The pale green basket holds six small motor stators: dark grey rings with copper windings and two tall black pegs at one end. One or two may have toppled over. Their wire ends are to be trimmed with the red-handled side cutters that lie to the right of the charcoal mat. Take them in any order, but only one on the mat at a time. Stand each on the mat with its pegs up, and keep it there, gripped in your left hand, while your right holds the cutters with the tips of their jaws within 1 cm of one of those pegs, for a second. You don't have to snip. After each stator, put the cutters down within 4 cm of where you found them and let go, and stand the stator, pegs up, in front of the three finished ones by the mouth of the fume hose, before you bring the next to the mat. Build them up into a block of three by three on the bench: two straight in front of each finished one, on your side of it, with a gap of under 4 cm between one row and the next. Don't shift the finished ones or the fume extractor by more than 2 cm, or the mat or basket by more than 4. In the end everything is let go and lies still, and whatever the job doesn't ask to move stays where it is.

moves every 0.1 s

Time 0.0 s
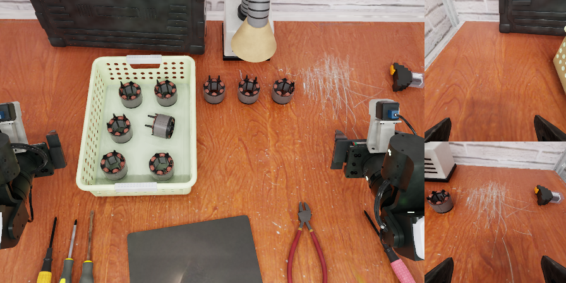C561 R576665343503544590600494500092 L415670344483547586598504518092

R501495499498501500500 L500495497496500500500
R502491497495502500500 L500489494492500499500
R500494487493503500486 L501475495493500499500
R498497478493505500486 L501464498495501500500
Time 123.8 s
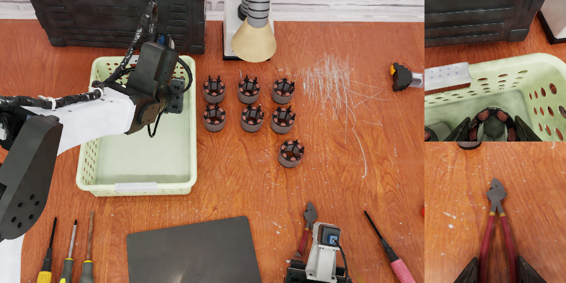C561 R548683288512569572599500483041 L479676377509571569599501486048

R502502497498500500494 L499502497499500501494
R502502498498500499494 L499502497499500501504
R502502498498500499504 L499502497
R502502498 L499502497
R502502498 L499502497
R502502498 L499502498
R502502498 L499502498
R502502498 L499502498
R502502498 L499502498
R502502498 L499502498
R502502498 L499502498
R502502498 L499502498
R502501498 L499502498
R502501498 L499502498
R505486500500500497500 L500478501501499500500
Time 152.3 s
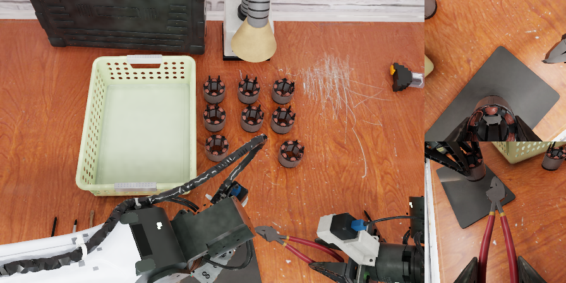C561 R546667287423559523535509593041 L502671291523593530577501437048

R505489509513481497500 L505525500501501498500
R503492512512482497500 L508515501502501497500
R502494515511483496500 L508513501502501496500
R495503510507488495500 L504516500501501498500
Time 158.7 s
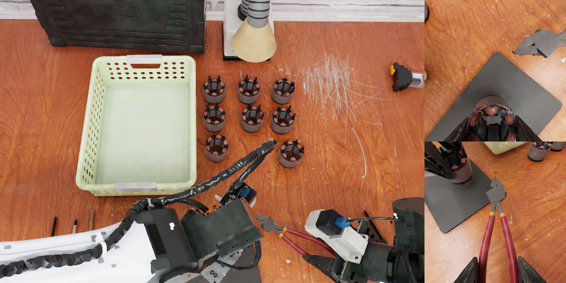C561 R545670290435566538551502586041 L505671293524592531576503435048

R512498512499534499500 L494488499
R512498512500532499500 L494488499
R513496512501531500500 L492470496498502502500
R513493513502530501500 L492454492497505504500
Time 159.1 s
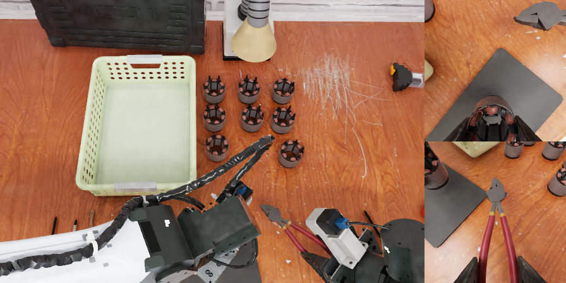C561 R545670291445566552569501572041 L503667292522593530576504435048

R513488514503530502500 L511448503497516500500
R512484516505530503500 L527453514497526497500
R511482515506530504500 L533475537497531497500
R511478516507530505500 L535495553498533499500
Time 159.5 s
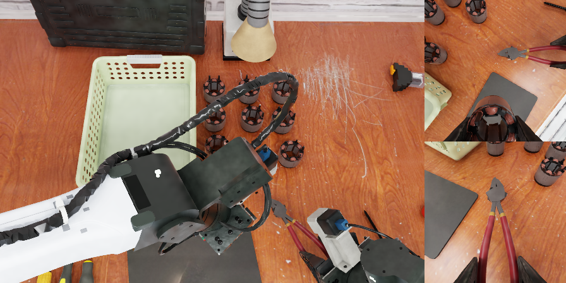C561 R545670290455566560581502558041 L511650302533591526562499422048

R512479515506531506500 L526510560497528502500
R512479515506533506500 L519514560496523503500
R511478513506534506500 L516508552496520501500
R510478511506535506500 L516504547496517500500
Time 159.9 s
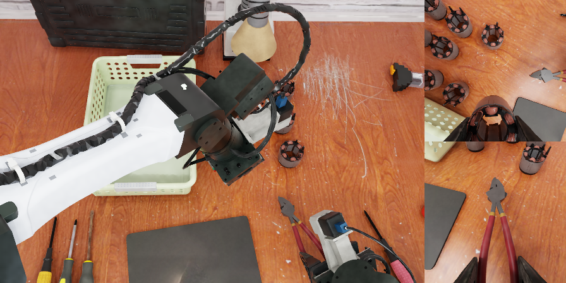C561 R546671289469569566591502541041 L516652326534592519549500413048

R510479510507535506500 L518504543498515498500
R509480509507535505500 L520506543499513497500
R509481509507535504500 L520527531499509497500
R509482508507535504500 L519546522499506497500
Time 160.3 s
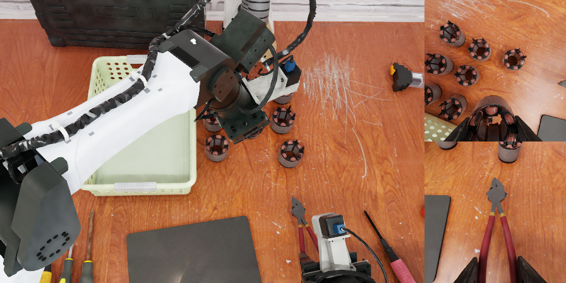C561 R547672287489572568599501515041 L521654342538590519542502409048

R503483508507533505500 L516558506498504499500
R498484508508531506500 L516561501498503499500
R500498507507522503500 L512553498497502500500
R504512506507513499500 L510543497497502501500
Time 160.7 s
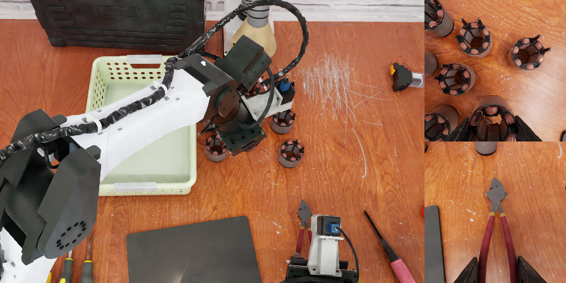C561 R545674286505575566599502490041 L521669343535592517541501409048

R508509507507506498500 L510528497
R508502507508503497500 L509519497
R505492508508502499500 L508514496
R504490508508501498500 L507514496
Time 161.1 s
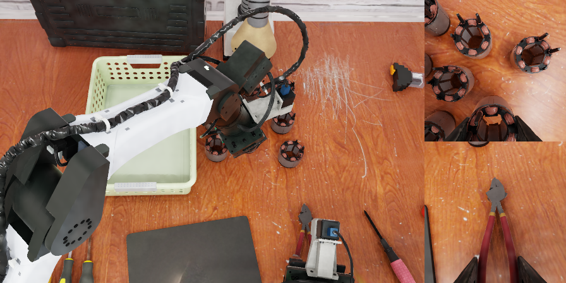C561 R545678286507575566599503487041 L522672343535592517541501409048

R506490508508501497500 L507514495
R507490508508501496500 L506514495
R507490507507501496500 L505513495
R506491507507500496500 L503510495
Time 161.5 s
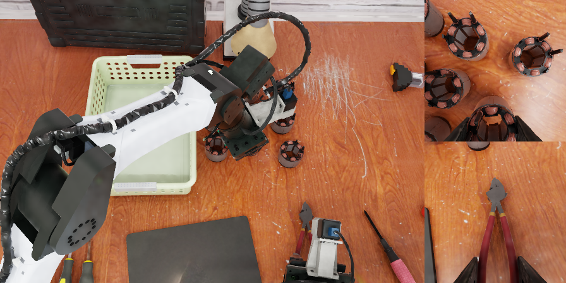C561 R546677287507573567599503486041 L523674343535592516540501408048

R505492506506500497500 L502505497
R503494504504500498500 L501501498
R502496503 L501499499
R500498501
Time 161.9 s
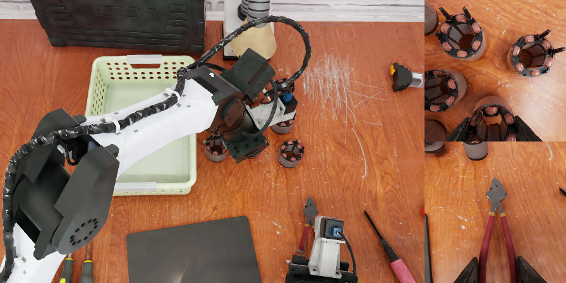C561 R547676288509570570599501486041 L523675342535592515539500408048

hold
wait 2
R497509501501500501500 L503505500
R496518501502501502500 L506512499501499500500
R499521500 L504516499
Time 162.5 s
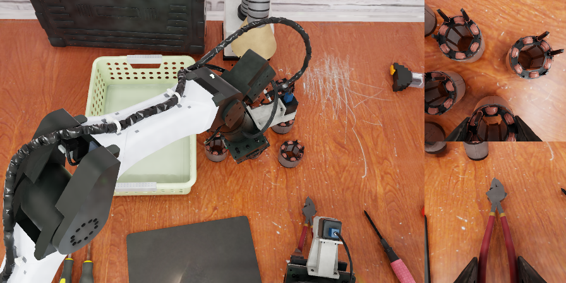C561 R546678289510569571599500486041 L524676342536592515539500408048

R501521499500500501500 L501520498
R502516499500500501500 L496520497498499503500
R502514499 L493518497497499504500
R502513497497500499500 L493517497497498504514
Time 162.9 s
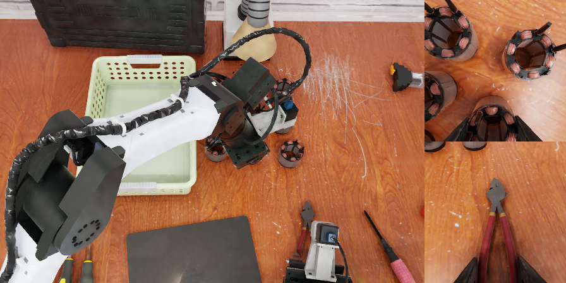C561 R547682288510569571599500486041 L524679341536592514538499408049

R502511495495500499500 L493516497497499504510
R502509496496500499521 L491517496496499505506
R502508496496500499521 L489517493495499506500
R505508495495500497514 L486499492494499506500
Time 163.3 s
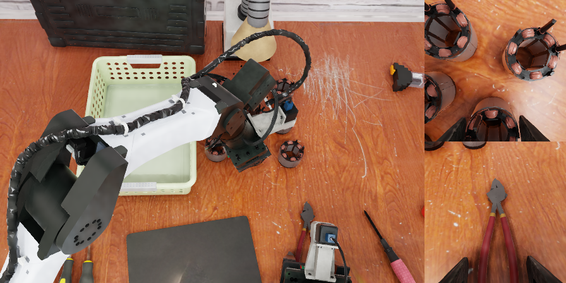C561 R547682288510569571599500486061 L524680341536592514538499408058

R510508494495501495500 L483481490494499507500
R511493494495500493500 L482455491495498505500
R511478495495500492500 L483431494498498503500
R512466496496500494500 L472420495501493501512
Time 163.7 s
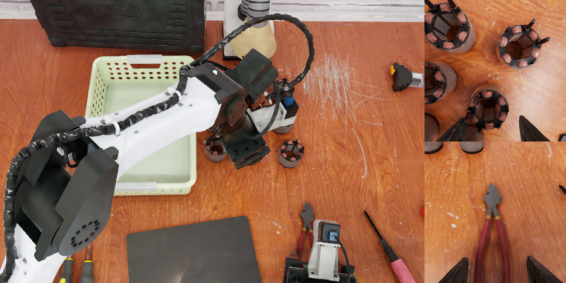C561 R548678288512569571599498486061 L522671339533594511538497408060

R516461497496500495500 L460417495503488500512
R527464496496500493500 L448437495504483499507
R534465496496499492500 L442461496504480500500
R529467498497500497500 L435486491501478502500
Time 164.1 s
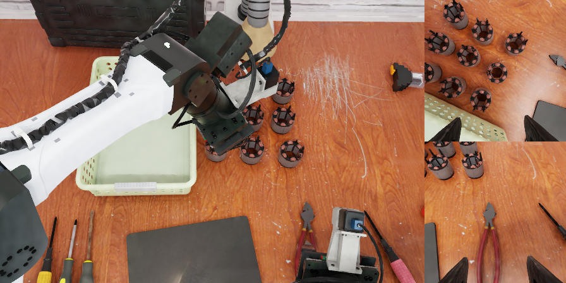C561 R552663289509568572599501486061 L510651336536591520549499413069

R521468500498501501500 L435496491501477503500
R514484499 L429495488501475502500
R509498497497499497500 L424490487502474501500
R506508496496499495500 L418487484502472501500
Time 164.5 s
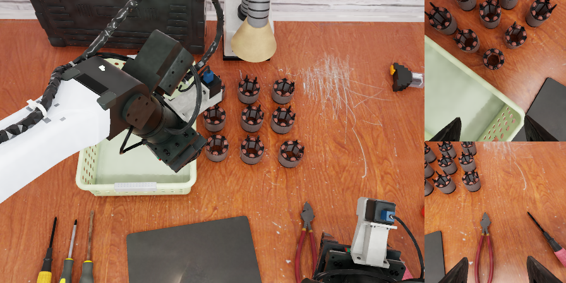C561 R555655289507567574599505485061 L488651330529592524567498426069

R504509496496499496500 L414488481501472502500
R503509496496500497500 L415491478500472503500
R503509496495500497500 L416495476499473503500
R502509496495500497500 L431494481500478502500
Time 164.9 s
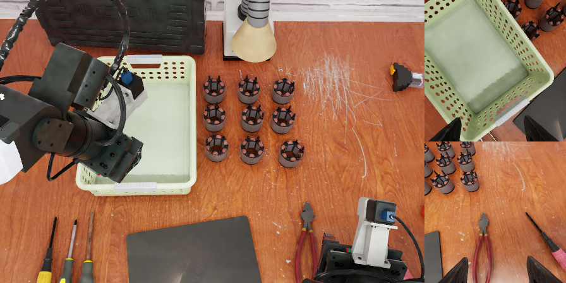C561 R556655289508567574599504485061 L463647324523591534584498446069

R502509496495500498500 L445492487501482501500
R501509496496499498500 L468495493500489502500
R501508496496499499500 L482500494499494503500
R501507496496500500500 L490504493497496503500
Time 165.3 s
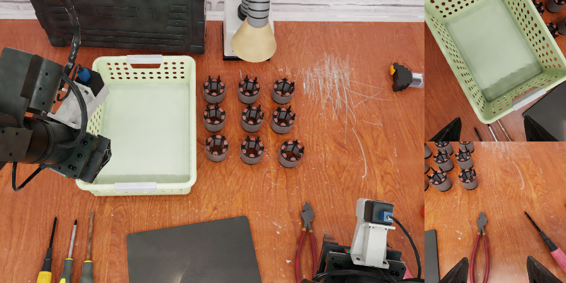C561 R556656289509568573599502486061 L454644323520590539589499455069

R500505497497500500500 L491505493497497503500
R500503499 L491504493497497503500
L491504493497497503500
L493503494497497503500
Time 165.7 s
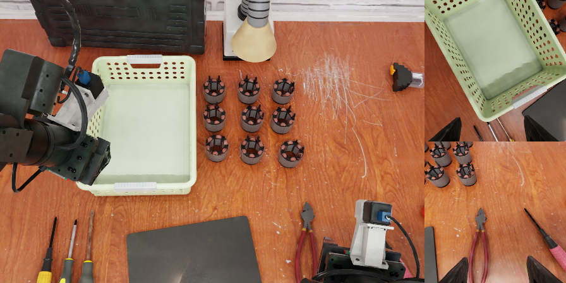C561 R556658288509570571599501486061 L453645322519591538590499456069

L494501496499498502500
L496500498
L498499499
hold
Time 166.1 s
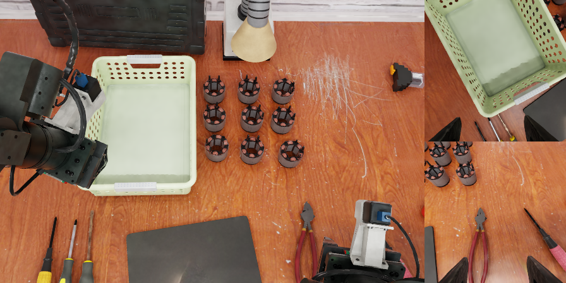C561 R556658288509570571599501486061 L452645321518591537590500457069

hold
hold
hold
hold
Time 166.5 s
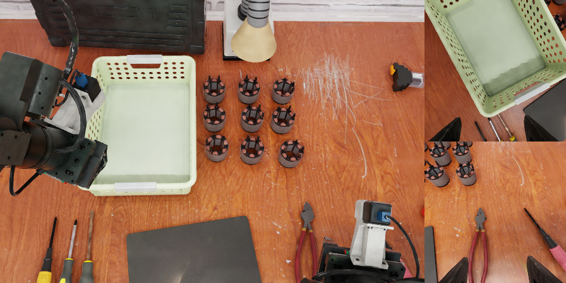C561 R556658288509570571599501486061 L452645321517591537590500457069

hold
hold
hold
hold
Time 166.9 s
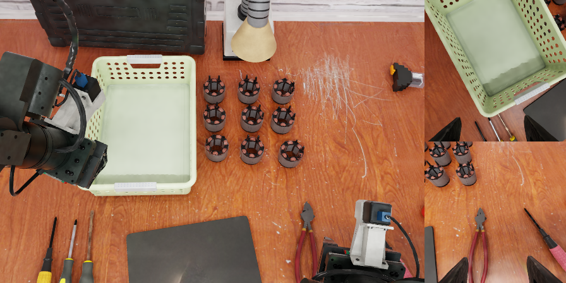C561 R556658288509570571599501486061 L452645321517591537590500457069

hold
hold
hold
hold
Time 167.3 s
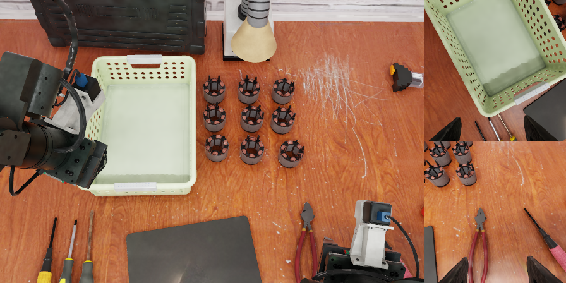C561 R556658288509570571599501486061 L452645321517591537590500457069

done
